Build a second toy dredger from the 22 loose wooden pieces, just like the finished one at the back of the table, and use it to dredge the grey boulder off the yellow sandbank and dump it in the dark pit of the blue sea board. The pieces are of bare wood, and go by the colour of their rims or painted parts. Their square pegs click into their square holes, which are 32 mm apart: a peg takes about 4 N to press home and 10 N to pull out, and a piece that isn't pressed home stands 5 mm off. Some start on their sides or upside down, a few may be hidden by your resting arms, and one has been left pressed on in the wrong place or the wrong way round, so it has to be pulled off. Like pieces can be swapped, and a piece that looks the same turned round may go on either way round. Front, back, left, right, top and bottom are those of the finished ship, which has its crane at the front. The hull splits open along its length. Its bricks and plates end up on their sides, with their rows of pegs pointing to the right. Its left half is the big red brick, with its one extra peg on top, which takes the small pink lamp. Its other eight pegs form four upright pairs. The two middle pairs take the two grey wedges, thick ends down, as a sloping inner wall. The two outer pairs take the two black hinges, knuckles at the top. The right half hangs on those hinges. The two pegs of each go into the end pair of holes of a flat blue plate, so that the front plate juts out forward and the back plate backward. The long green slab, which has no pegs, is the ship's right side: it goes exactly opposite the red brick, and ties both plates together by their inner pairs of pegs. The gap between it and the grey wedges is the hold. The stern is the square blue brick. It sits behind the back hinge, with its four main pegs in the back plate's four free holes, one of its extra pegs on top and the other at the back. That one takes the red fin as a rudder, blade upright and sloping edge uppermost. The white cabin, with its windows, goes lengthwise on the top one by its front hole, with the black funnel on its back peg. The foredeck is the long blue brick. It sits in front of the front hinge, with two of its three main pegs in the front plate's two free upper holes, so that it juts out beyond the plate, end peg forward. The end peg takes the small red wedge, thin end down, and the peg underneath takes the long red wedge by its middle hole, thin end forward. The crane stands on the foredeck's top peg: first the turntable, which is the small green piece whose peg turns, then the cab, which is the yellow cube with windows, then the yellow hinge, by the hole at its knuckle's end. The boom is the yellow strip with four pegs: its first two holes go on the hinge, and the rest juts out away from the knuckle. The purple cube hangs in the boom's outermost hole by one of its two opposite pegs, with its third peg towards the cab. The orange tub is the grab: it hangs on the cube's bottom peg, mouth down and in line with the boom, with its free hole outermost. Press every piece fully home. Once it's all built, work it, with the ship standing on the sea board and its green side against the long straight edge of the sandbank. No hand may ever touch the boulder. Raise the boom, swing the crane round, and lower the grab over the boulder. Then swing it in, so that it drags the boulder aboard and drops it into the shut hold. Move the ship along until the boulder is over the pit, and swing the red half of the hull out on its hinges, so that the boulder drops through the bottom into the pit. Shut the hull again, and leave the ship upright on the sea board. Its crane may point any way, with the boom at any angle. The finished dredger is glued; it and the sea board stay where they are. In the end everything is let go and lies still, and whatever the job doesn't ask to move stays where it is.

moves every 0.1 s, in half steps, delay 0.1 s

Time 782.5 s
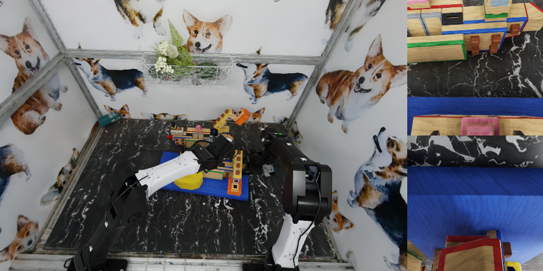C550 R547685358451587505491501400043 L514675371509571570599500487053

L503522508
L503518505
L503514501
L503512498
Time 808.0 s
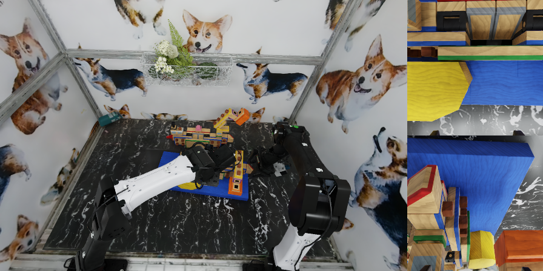C550 R550667347450587501494498400064 L506668337503592540599502487053

R518480502508510497500 L497460499519500492500
R518480502508510497500 L496458498518502490500
R518480502509510499500 L500456500518502490500
R515484504508508497500 L502454506518502490500
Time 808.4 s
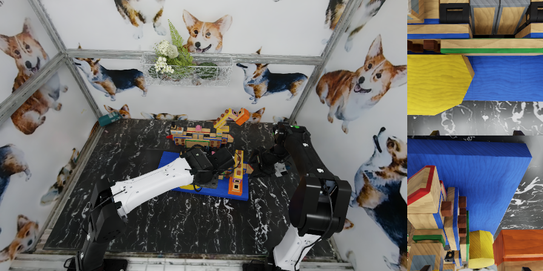C550 R551666347450587502494498400064 L504668335503592540599503487053

R511492505506506498500 L507454510518500490500
R504500507 L507458510518500490500
R503504505 L507458510518502490500
R502502503 L507458510519502492500
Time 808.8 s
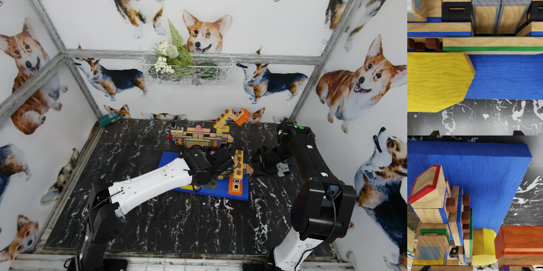C550 R552664347450587505491501400064 L504668335503591541599502488053

L507462510514502493500
L506474508511502495500
L502490506
hold
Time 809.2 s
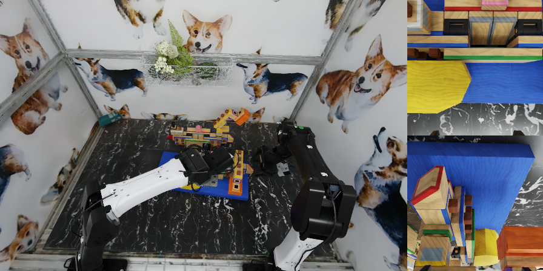C550 R552664348451587506490502400064 L505663336507588547599499488053

L498504501
L499504498
hold
hold
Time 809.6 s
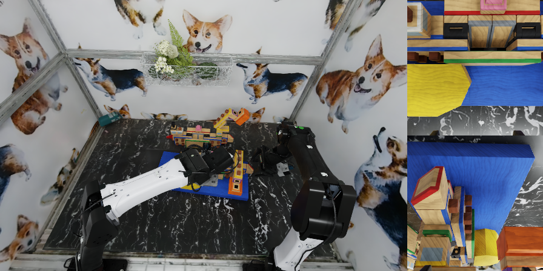C550 R552664348451587506490501400064 L505663336507588548599499487053

hold
hold
hold
hold
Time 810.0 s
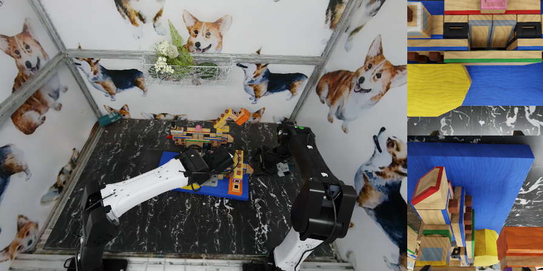C550 R552664347451587506490502400064 L505663336507588548599499487053

hold
hold
hold
hold
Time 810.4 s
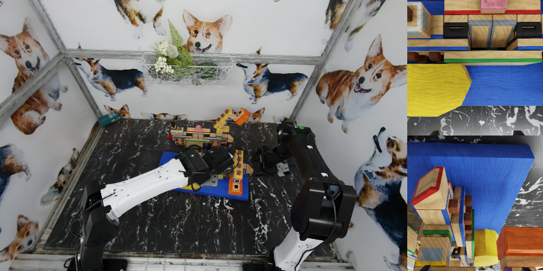C550 R552664347451587506490502400064 L505663336507588548599499487053

hold
hold
hold
hold
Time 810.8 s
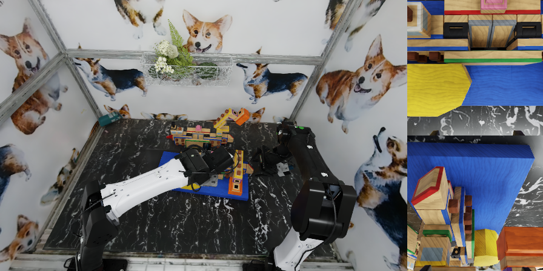C550 R552664347451587506490502400064 L505663336507588548599499487053

done
